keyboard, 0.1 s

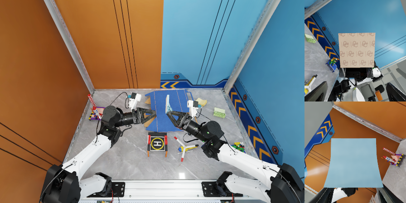R 75 532 382, -84 -26 48, 2 87 49, 69. L -2 532 382, 98 -11 15, -2 -86 -51, 92. Camera 875, -1 76 65, 100 1 0

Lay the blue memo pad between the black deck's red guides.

R> x2
